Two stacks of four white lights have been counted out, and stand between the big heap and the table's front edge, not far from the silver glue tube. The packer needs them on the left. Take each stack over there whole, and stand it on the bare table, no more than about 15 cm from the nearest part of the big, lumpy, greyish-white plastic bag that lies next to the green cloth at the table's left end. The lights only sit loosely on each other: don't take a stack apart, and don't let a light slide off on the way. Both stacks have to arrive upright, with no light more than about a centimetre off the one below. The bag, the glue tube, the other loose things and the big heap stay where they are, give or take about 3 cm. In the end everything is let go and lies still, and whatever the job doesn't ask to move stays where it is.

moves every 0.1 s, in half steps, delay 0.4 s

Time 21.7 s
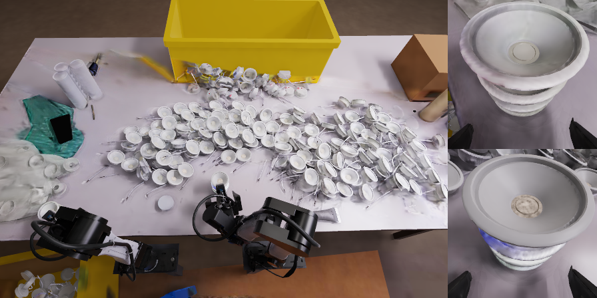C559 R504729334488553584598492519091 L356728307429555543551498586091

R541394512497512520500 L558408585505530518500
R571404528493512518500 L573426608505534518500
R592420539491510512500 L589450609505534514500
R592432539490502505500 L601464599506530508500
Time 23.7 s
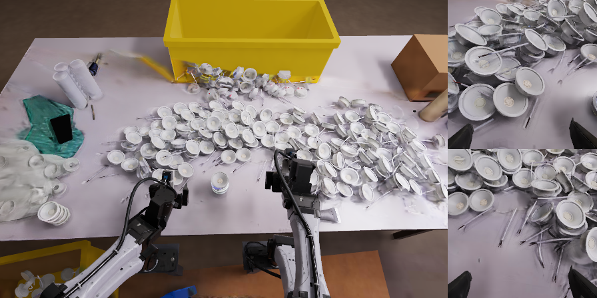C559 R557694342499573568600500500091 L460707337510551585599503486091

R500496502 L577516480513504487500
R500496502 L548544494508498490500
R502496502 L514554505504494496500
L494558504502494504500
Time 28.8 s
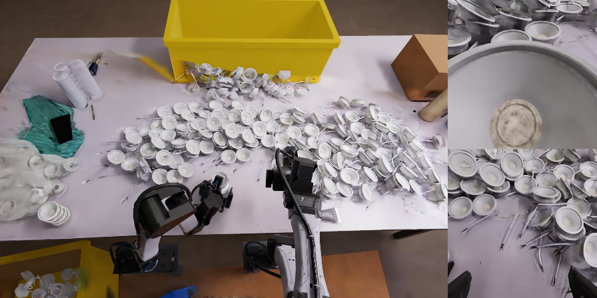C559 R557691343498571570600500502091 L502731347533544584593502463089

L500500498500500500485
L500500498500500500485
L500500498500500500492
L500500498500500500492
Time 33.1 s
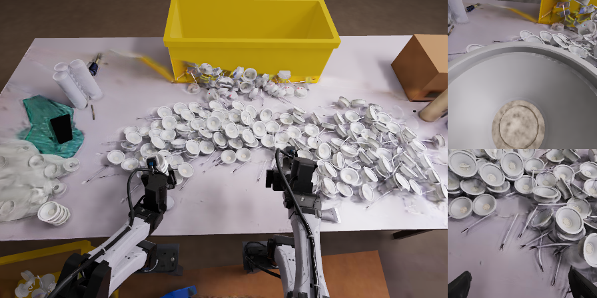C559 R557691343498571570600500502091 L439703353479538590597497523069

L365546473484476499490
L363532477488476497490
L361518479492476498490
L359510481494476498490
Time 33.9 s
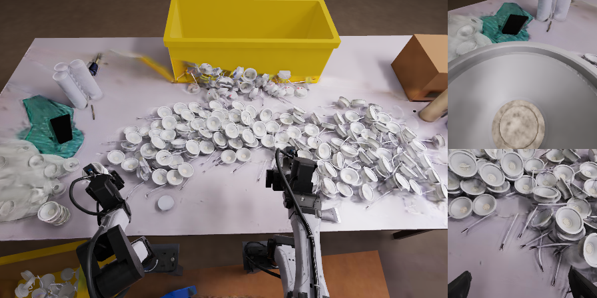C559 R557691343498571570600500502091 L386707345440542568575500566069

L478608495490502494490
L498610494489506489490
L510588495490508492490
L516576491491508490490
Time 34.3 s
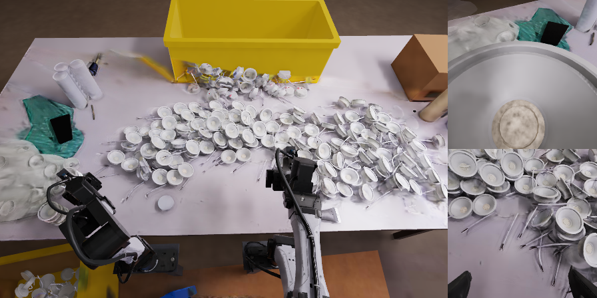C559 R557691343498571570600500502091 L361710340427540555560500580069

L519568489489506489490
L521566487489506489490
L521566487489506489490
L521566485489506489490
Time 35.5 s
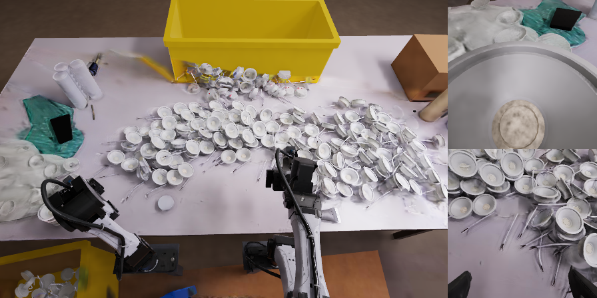C559 R557691343498571570600500502091 L357726341426539555559499581069

L506510498
L504504500
L502504500
L502504498
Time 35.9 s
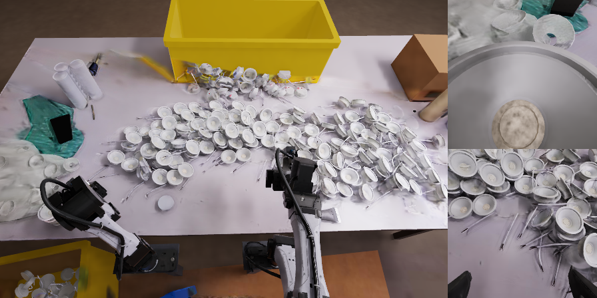C559 R557691343498571570600500502091 L359730340428544554560501580069

L502504500
L502504500
L502504500
L502504498
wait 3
L502502500500500500523
L502502500500500500523
L500500500500500500514
L498496502
L496494502
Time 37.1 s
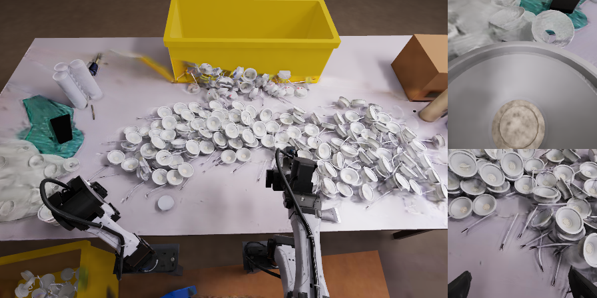C559 R557691343498571570600500502091 L360731340429544555561501579073

L496494502
L510488491500500500500
L523482481498500498500
L544466464496500496500
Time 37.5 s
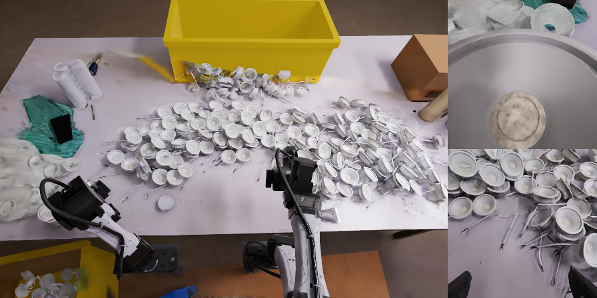C559 R557691343498571570600500502091 L360732339430546555561501579091

L554446457498498498500
L552426461500498500500
L542416468502498500500
L527404481504498502500
L519398487504498502500
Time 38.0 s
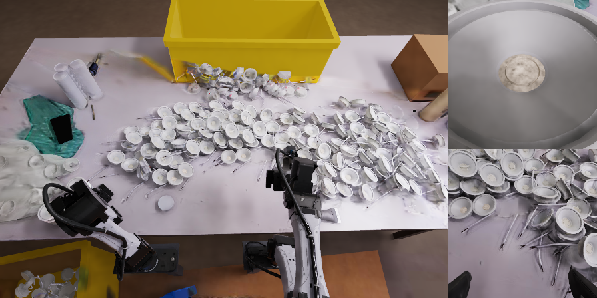C559 R557691343498571570600500502091 L366732334432552552561501579091

L510406497504498504500
L496398508510498508500
L487418513511498511500
L485442513509496510500
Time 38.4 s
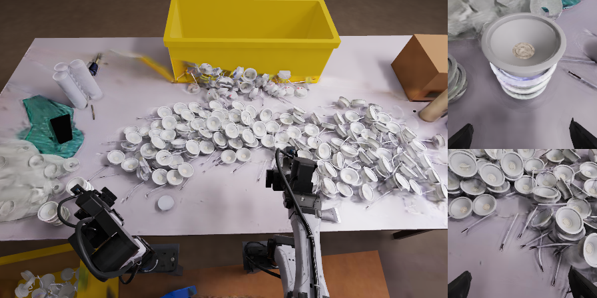C559 R557691343498571570600500502091 L376723326436560549562501579091

L485458513508496508500
L487464511508496506500
L485462511508496508500
L485462511508496508500
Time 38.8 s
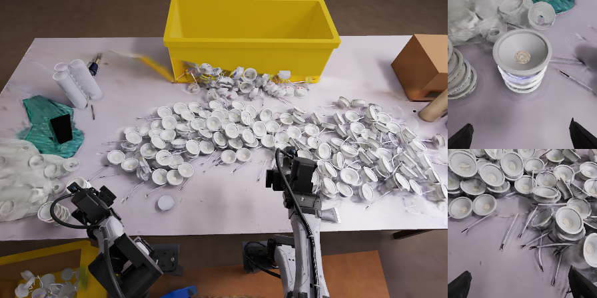C559 R557691343498571570600500502091 L378715325437560549562501578091

L488468507506498508500
L492480504504498504500
L496492502
hold
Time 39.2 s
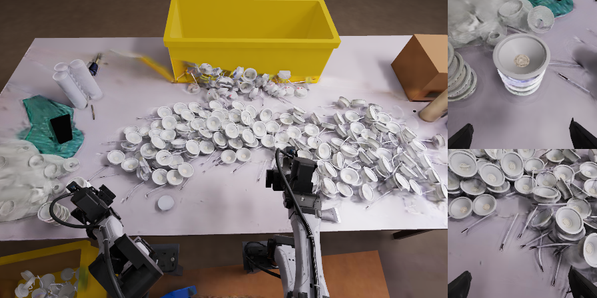C559 R557691343498571570600500502091 L378714325437560550562501578091

hold
hold
hold
hold
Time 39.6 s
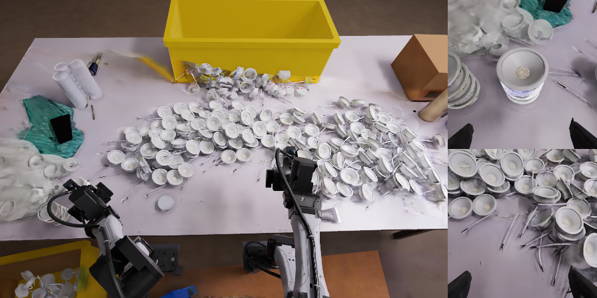C559 R557691343498571570600500502091 L376710326435557550561500579091

hold
hold
hold
hold
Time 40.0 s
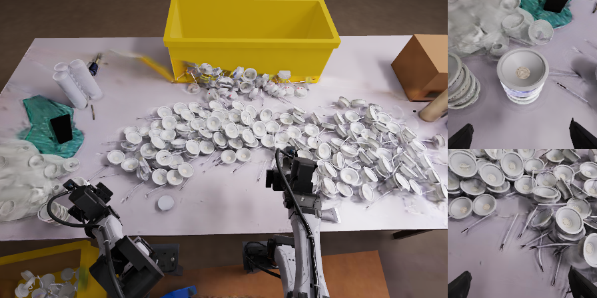C559 R557691343498571571600500502091 L376710326435556550561500579091

hold
hold
hold
hold
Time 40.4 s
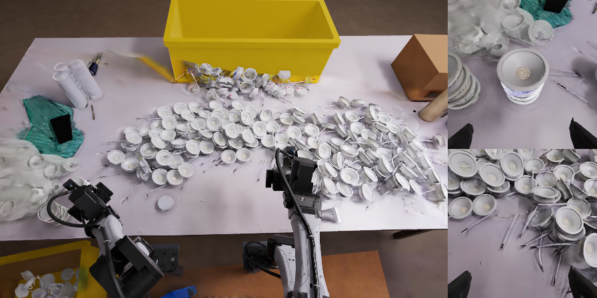C559 R557691343498571571600500502091 L376710326435556550561500579091

done
